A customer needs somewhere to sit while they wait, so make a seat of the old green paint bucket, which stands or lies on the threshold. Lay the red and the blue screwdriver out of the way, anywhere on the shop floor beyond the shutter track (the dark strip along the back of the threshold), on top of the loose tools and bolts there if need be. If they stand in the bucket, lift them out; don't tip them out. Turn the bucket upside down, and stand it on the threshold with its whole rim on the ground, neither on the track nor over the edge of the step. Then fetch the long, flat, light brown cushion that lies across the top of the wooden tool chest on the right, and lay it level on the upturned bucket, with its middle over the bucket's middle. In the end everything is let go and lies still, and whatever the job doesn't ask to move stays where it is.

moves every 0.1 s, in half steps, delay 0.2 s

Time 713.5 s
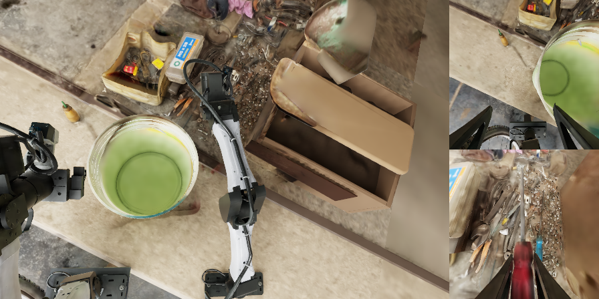C566 R541693371530572563594490466029 L442651286503588548600497498092

R504598504506526505490
R507588495500516500490
R509578491496512498490
R511564491496508496490
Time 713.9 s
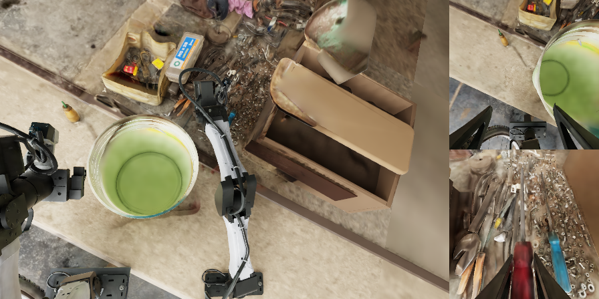C566 R541710375534571561587501451029 L442651286503588548600497498092

R511554493499508494490
R511538493499506494490
R511526493497506494490
R509516495499504494527
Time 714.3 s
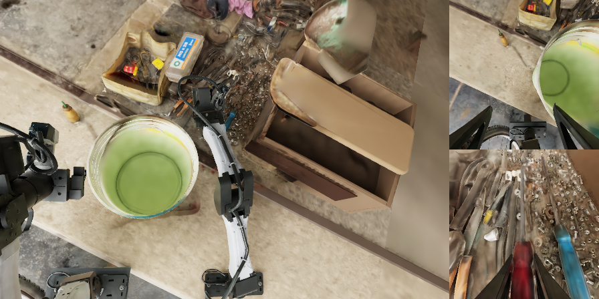C566 R541719374535572560586501448029 L442651286503588548600497498092

R509510495499504494527
R509508495499504494521
R507510495498504496500
R507510495
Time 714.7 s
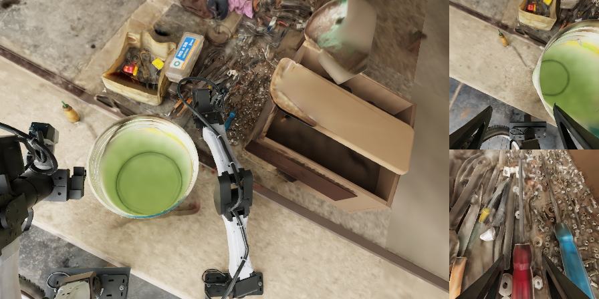C566 R541720374536572559585501448055 L442651286503588548600497498092

R503510494
R503512494
R500510496
R500508498
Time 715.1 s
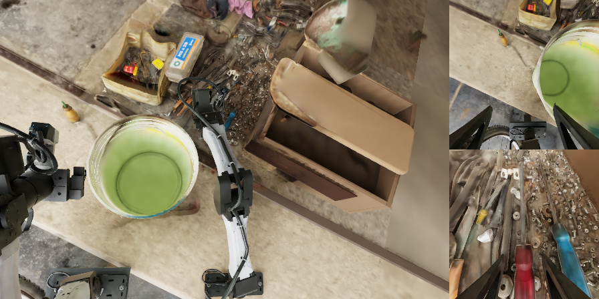C566 R542720374538571559584499446055 L442651286503588548600497498092

R498504500
R498504500
R498504500
hold
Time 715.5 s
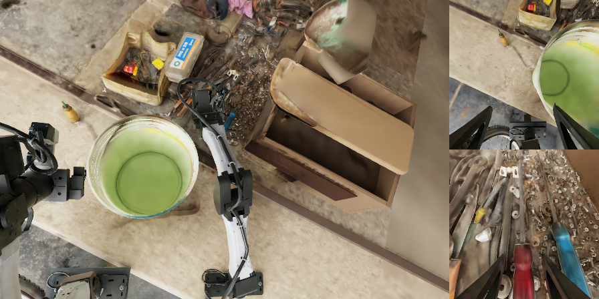C566 R542721374538572558584499446055 L442651286503588548600497498092

hold
hold
R498478496 L491504513511504493500
R495458491 L479506528519506486500
R499432490502494502500 L477512532526510478500
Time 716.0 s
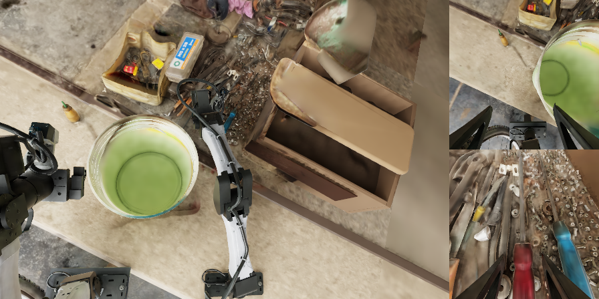C566 R542722373538572558584498446055 L442651287503587549600497498092

R501402494503490506500 L483510531528516475500
R515374493505480513500 L491508529533520473500
R524354496506470519500 L495506532535522473500
R533348491506462521500 L499506532535524471495
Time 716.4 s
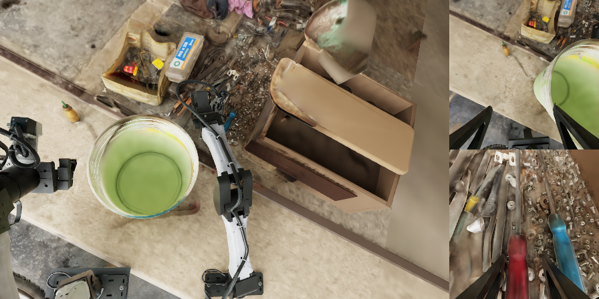C566 R542723370538575553585494448055 L436654293509581558600490498092

R538356485504456520500 L501506532537524471495
R523370472504450518500 L501510534537526469488
R502378460503444516500 L503518534537526467490
R483376448505440514500 L507526537535528467486
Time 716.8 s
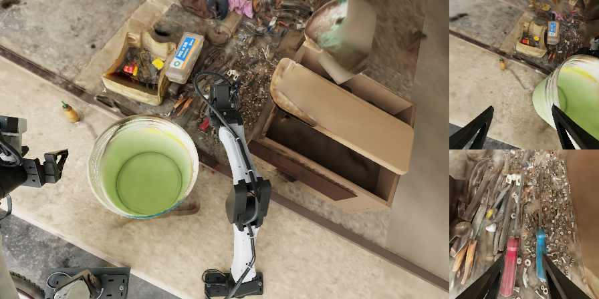C566 R547706368524578557591501459055 L430656300521567571597480489087

R473368441509436513500 L511534533533530465490
R468362435513436511500 L516536528531530465487
R466362429515434511500 L520534520527528466491
R461364422517432510495 L527534513523528466486
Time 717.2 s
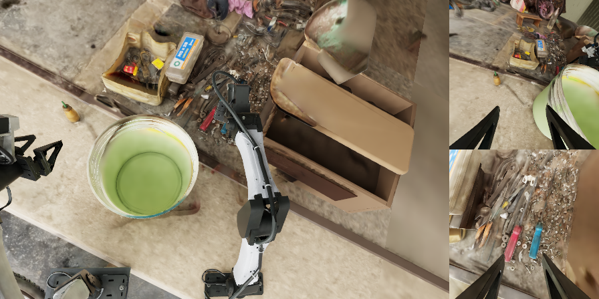C566 R547692359502581559599508486055 L427661309538544581592473472066

R457366418517430510495 L528534507519526468490
R450368413519430510500 L528536501513524469487
R446368411523430510500 L528536499511524473491
R438368410527428513500 L526534498508522475486
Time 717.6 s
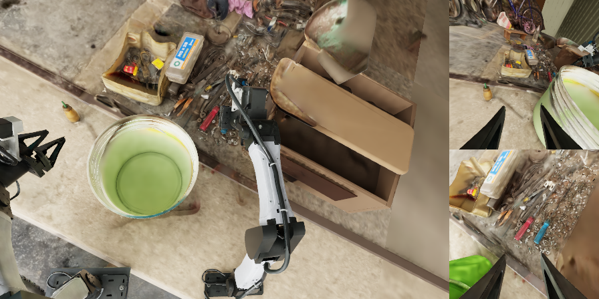C566 R543678349484580558599511512051 L429666313550527582586472457051

R434372408529428513500 L528536497506522476490
R428382415529430513500 L531536495502522476487
R421386420531430513500 L531536493500520478491
R422398437533440513500 L531534493498520480486
